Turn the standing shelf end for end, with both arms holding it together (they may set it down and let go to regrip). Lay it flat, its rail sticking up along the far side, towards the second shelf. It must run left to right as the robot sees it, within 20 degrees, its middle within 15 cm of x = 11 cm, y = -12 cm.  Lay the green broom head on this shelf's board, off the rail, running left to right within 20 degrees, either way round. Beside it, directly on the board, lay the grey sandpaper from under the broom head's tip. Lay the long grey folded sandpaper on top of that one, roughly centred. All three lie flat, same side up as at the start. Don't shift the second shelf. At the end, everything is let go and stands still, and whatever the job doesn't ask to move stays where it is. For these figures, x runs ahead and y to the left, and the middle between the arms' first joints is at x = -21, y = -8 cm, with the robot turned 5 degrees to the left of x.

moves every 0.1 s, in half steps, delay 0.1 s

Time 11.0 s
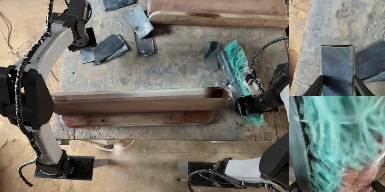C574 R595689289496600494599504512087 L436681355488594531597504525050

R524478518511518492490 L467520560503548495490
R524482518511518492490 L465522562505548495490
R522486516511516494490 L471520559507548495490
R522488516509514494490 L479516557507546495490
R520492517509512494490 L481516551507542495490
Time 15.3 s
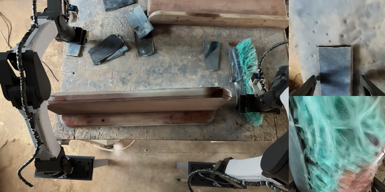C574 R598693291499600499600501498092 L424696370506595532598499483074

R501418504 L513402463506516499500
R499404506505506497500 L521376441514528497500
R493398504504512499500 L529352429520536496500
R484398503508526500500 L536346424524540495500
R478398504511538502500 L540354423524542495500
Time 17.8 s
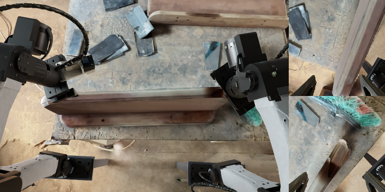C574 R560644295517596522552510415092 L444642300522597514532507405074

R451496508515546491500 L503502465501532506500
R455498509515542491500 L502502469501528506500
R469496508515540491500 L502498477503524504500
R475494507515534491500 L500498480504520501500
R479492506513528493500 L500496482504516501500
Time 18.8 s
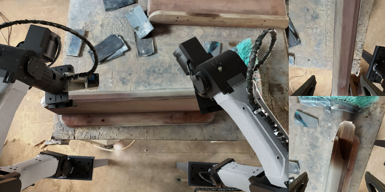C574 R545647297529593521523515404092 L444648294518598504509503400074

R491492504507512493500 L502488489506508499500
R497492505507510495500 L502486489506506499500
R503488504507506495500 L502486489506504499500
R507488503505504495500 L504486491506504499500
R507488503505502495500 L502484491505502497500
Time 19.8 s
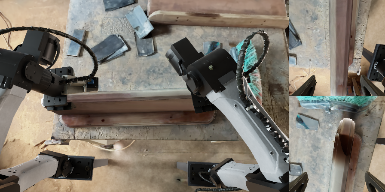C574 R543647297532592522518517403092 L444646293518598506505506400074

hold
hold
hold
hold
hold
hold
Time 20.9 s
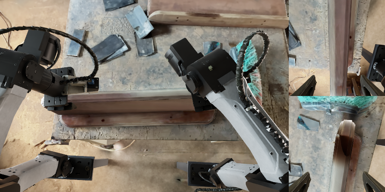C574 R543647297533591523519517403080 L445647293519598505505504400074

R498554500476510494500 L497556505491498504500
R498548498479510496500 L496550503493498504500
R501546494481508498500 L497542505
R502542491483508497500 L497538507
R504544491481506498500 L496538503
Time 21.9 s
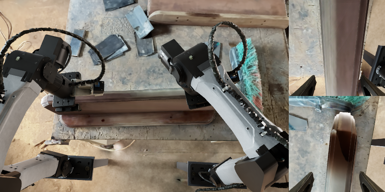C574 R543657298540591508515502401075 L445659293517599498505498400074

R501534494487504498500 L496520501
R501528494490504500500 L496514499
R501522494492504502500 L496508499
R499518494492504502500 L495506497
R501518494492504502500 L495506497
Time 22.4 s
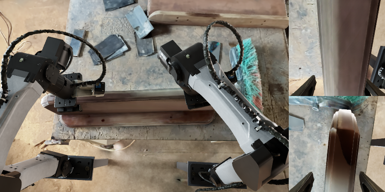C574 R543660298541591505515499401075 L445662293517598499505498400074

R501518494492504502500 L495506497
R501516496494504501500 L495504497
R500510498 L496502499
R500504498
hold
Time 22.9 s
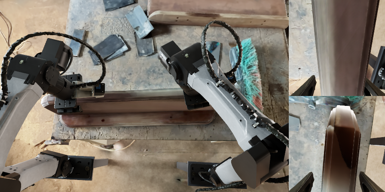C574 R543662297540592502513496401075 L445662293517598499505498400074

hold
hold
hold
R500498502500500500460 L498500500500500502460
R500498502500498500460 L500500500500500502460
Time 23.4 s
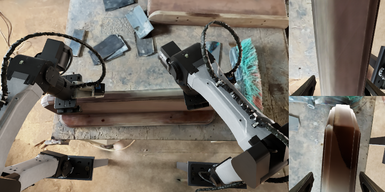C574 R543662297540592501513496401066 L445662293517599499505499400065

R500498500500498500460 L500500500500500502460
R500498502500498500462 L501500504502500500463
R500498502500498500462 L499500504502500500464
R500498502500498500462 L499500504502500500464
R502490508504500499490 L504490501504498501490
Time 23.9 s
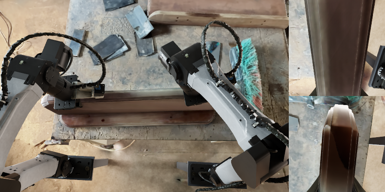C574 R543662296540592501513496401038 L445662292517599499504498400037

R505480513508500500490 L507480496506496501490
R508468519515500501490 L511468492511490502490
R512456528521500502490 L514456489514486499490
R515444536523496502490 L517444484516482497490
R516432542527490501490 L521432484519480494490
R514424542529488500490 L520426490521482492490
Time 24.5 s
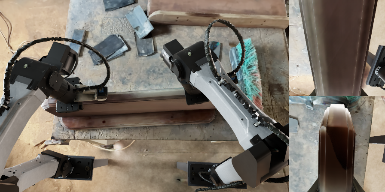C574 R544662297538592500510496401037 L446662290511599500507499400037

R514418538528486499490 L519424494523484491490
R514422528528490497490 L516432501520490490490
R514426520526494495490 L515438505518494488490
R513432516524496495490 L514444509518496488490
R515432515524498495490 L514444511518498488490
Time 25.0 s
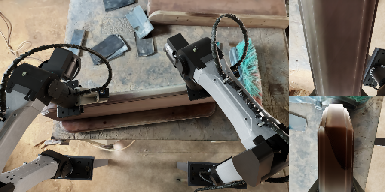C574 R544660301536593505515499401037 L447659287509600503514502401037

R515432515524498495490 L514444511518498488490
R515432513524498495490 L514444511518498488490
R515436513524498495490 L514448511518498488490
R516448509520500496490 L514458511514500489490
R515464505515500495490 L514472507510500488490
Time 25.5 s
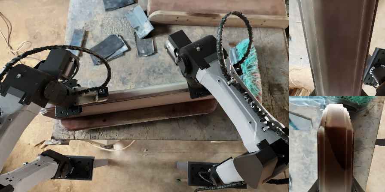C574 R544654302536593511516505401037 L447653288510599510514508401037

R511482506509500494490 L511488504502500491490
R508494509505498495490 L509498502498500492490
R506498511505498495490 L509500502499498494490
R506498511505498495490 L507500503499498494490
R504498511505498495490 L507500503499498494490
R512496528505490495490 L519500492499490494490
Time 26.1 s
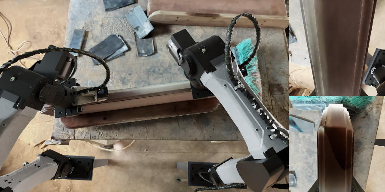C574 R545652301536592512515507401037 L448652288511599511513510401037

R517496544503482495490 L529498482497482495490
R520492571501466496490 L548498462497468495490
R518490592501456496490 L557498450495456495490
R506496603500448498490 L561500439495446497490
R489508610498444500490 L557506436494442501490
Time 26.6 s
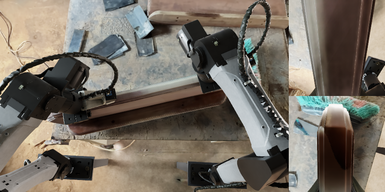C574 R551648307537592515526505404037 L456651282514598511525508403037

R477518592501454504490 L532508455497454505490
R464520589501454506490 L528508458499454506490
R457516590504454507490 L531508459504454507490
R457512584506460509490 L525508471505458507490
R453510581506458511490 L529508470508456509490
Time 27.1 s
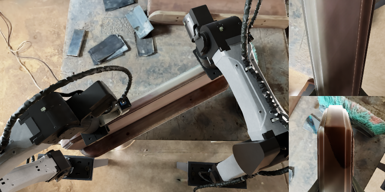C574 R552648318536591520550499413037 L467650269514599508549500413037

R446510578505456513490 L534510467508456511490
R446510576507460513490 L528510478510460510490
R437510574505456513490 L531512473511456512490
R428512569505456515490 L533512469511456512490
R431510565507460517490 L524512479513460514490
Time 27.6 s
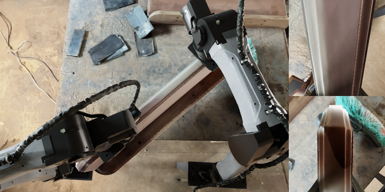C574 R548648325533591525569495428037 L477650258514599508568496427037

R422512558505458517490 L526514475513458516490
R413512556505456517490 L529516472513454516490
R417510553506460519490 L523516483515460515490
R407510545506458519490 L524518479515458515490
R400512540504456520490 L528518474517456515490
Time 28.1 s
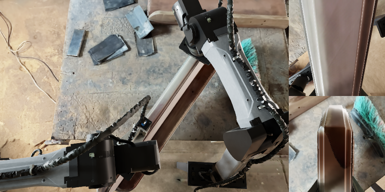C574 R542648329529591530582492444037 L486650248512599507582494443037

R409510536504462522490 L519518484519462515490
R400512528502458520490 L523518481519458515490
R392514523502456520490 L526520477519456515490
R405512523502464522490 L516520487520464517490
R399512516500462520490 L518522486520462517490
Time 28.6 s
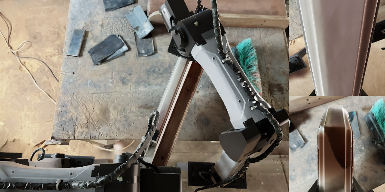C574 R530649330521591535594491467037 L497651237510599507594493466037

R396514510500462520490 L518522486522462516490
R396512508500462520490 L516522489522464518490
R403512505500466520490 L511524494522466516490
R427514510500478520490 L491524508522478518490
R444516515500488522490 L477526517522488520490
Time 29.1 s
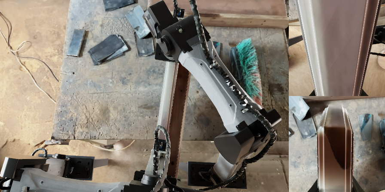C574 R521650328515592537598490485037 L505651231510599508598492484037

R452522518500494522490 L470528522522496520490
R454530515500494522490 L468532523522498520490
R456542515500494520490 L470540522520498518490
R458550516500494520490 L470550524522498518490
R461546520504496520490 L471556526524500518490
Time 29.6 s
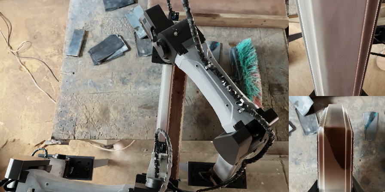C574 R518653327513593535599490488037 L506652229509599506599492487037

R464538523508498521490 L467554531526500519490
R468526523508498521490 L465544531528502519490
R470518522510500518490 L463538532528502517490
R472510522512500518490 L464536536530502517490
R472510524512500518490 L464536536530504517490
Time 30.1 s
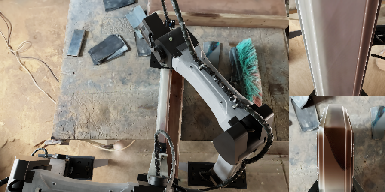C574 R517661327512594533599491490037 L507658229508600504599493489037

R474508522512502518490 L464532536530504517490
R474512522510502518490 L464532534530504517490
R474516522510502518490 L464532534528504517490
R474518522510500518490 L464530534528504517490
R473516520507500517490 L465526531525504515490
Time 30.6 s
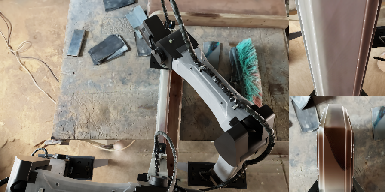C574 R517662327511593535599492490037 L506661229507600506599494489037

R474516522507500517490 L465524531525504515490
R474514522507500515490 L467522531525502513490
R474516522507500515490 L467522531525504513490
R474514522505500515490 L467520531525504515490
R473514520505500515490 L469514531523502514490
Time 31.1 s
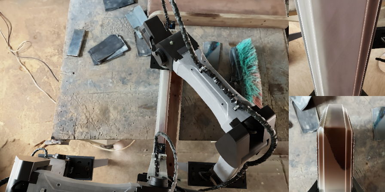C574 R517662327511593536599493489037 L506662229506600507599494488037

R475512519505500515490 L469512531523502514490
R475512517505500515490 L469512531523502514490
R473512518503500516490 L471510530523502512490
R471512518503498516490 L473510530521500512490
R471512518503498514490 L473510530521500512490
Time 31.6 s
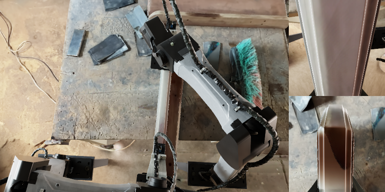C574 R518662327511592537599493489037 L506662229507599508599494487037

R473512518503498514490 L473510530521500512490
R495508507503498514538 L498506519521500512538
R517504495503498514538 L520502508519500513538
R516484487501498516533 L522482516518500509533
R510476455487492509500 L529476523514500499500
R491460434479488506500 L516456540511500494500
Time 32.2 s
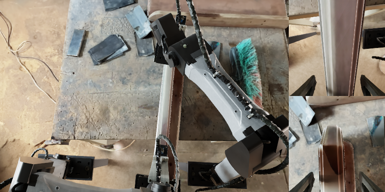C574 R522654332505587549598504483073 L507656229507599512599494488074

R486448419473486507500 L514430552510500488500
R507462399469486508500 L500436571511500484500
R527488378465486509500 L480456583514502487500
R542518369460486506500 L464486585517504493500
R548546372456486505500 L464510585518506498500
